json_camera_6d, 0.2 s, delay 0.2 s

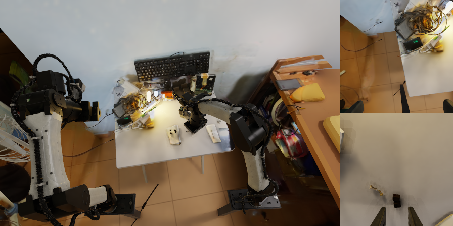R 130 95 933, 4 58 81, 77 -53 34, 28. L -317 4 667, 2 11 99, 100 -5 -1, 94. Camera 848, -2 -56 -83
{"right": {"position": [0.130, 0.095, 0.933], "rotation": [-0.632, -0.617, 0.469, 0.774, -0.534, 0.340], "gripper": 0.028}, "left": {"position": [-0.317, 0.004, 0.667], "rotation": [-0.053, -0.993, 0.110, 0.998, -0.055, -0.012], "gripper": 0.094}}

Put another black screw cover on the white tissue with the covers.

{"right": {"position": [0.129, 0.092, 0.931], "rotation": [-0.634, -0.624, 0.457, 0.772, -0.536, 0.341], "gripper": 0.028}, "left": {"position": [-0.317, 0.004, 0.667], "rotation": [-0.053, -0.993, 0.109, 0.998, -0.055, -0.012], "gripper": 0.094}}
